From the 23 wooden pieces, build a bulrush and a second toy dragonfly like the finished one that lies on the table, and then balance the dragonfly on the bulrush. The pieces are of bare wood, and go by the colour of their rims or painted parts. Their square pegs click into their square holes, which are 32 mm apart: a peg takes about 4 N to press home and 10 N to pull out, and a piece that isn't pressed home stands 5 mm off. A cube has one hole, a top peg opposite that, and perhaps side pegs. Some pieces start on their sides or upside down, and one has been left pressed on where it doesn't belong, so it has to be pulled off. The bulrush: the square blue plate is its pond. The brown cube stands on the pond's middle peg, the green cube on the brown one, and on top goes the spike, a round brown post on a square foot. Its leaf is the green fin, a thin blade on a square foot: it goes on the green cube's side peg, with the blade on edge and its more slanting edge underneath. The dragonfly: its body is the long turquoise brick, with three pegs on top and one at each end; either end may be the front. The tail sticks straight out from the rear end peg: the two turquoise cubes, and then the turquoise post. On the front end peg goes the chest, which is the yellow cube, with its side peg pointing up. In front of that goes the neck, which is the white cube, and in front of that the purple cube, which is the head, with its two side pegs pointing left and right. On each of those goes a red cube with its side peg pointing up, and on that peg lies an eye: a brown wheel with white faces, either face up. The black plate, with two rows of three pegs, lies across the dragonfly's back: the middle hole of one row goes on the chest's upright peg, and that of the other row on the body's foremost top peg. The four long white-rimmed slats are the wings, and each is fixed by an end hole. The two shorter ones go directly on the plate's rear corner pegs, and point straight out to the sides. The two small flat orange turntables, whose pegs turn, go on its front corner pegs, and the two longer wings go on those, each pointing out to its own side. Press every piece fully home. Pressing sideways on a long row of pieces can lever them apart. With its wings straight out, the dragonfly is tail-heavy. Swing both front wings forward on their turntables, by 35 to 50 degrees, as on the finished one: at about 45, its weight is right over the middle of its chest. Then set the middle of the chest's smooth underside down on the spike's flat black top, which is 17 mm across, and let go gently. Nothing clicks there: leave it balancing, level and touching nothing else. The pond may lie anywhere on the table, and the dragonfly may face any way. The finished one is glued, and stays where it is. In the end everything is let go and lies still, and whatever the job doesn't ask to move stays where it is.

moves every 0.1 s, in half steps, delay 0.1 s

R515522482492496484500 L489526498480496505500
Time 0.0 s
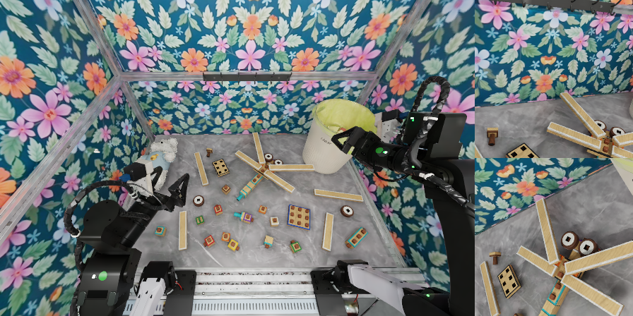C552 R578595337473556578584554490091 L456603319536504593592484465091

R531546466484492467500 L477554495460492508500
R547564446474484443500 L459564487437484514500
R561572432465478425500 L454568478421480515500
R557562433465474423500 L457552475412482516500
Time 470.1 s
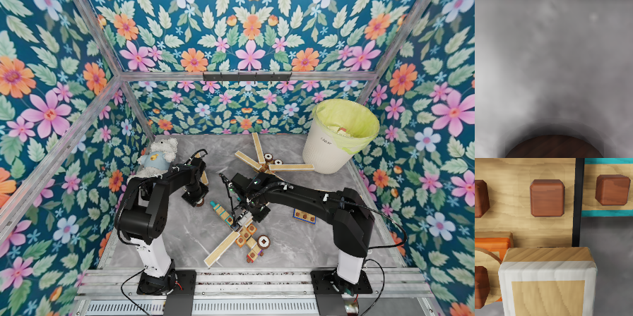C552 R516681316498600502429498570031 L454698339499600501558500581051

L498498501500500500460
L498498501500500500460
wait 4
R500512500499500496490
R501522497496500495490
R503526497495500493490
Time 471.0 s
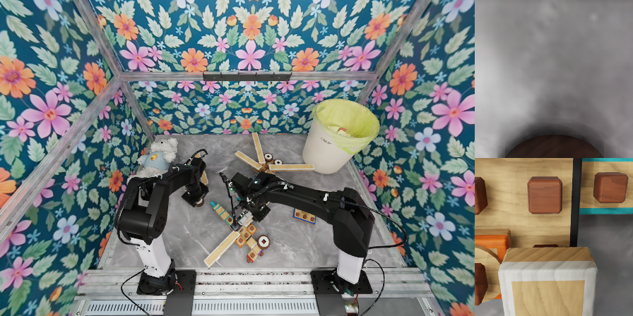C552 R516681316498600502429497570031 L454698339499600501558500581051

R505530496495502491490
R505530496495500491490
R505530496495502493490
R506526498495502493490
R506524498495502493490
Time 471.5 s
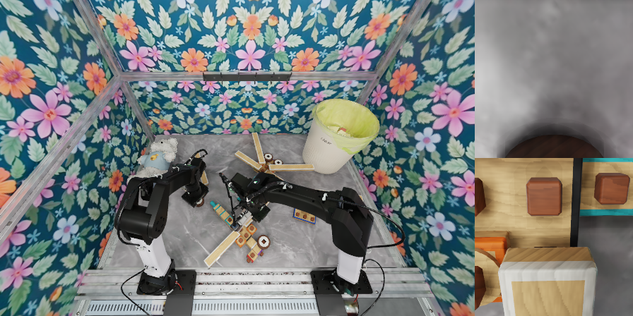C552 R516682316499600502429498570031 L454698339499600501558500581051

R503524497495500493490
R503524497495500493490
R503522497498500494490
R504512499
R503506501
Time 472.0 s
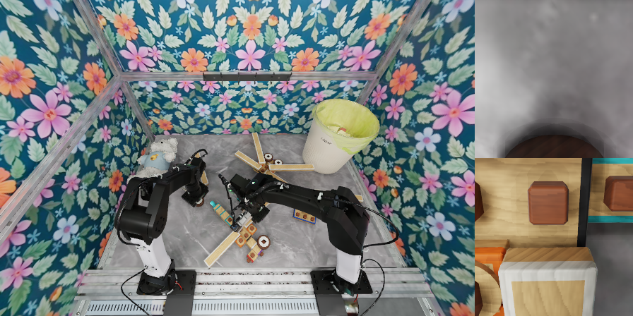C552 R516684316501600500429501570031 L454698339499600501558500581051

R504504501
R504504501
R504504501
R504504501
R504504501
R504504499
R504502499
hold
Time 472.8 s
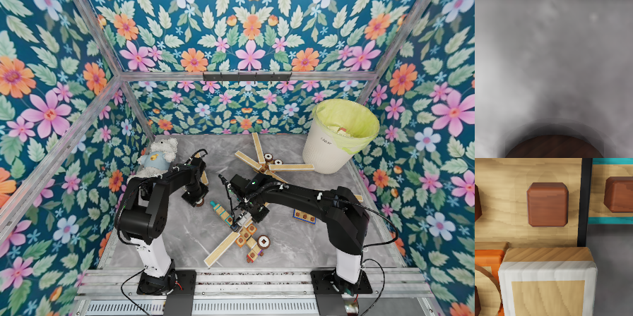C552 R516684316501600500429500570031 L454698339499600501558500581051

hold
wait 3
R508512499500502494490
R512524498500502489490
R514526497500502489490
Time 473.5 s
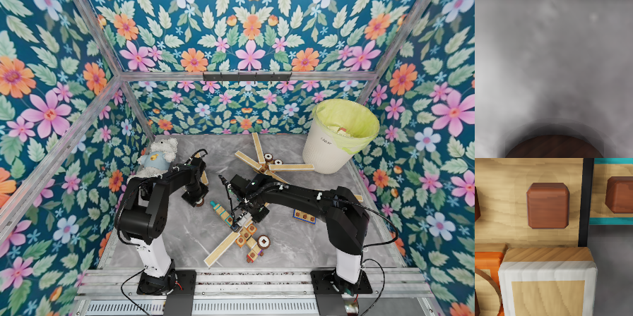C552 R516685316501600500429500570031 L454698339499600501558500581051

R516528497500502487490
R513526495498502488490
R511522496499502490490
R504512499500502494490
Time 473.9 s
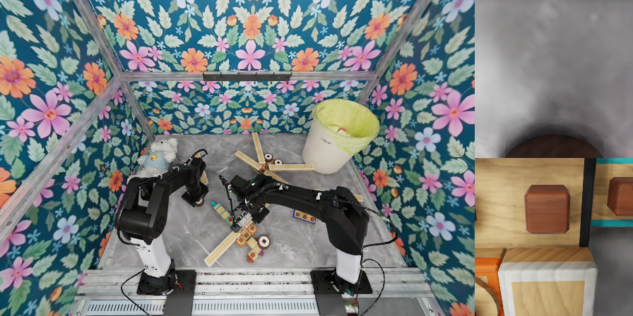C552 R517686316501600501429500571031 L454698339499600501558500581051

R496502499502502499490
R496502499
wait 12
R498502501500500500514
R498502501500500500506
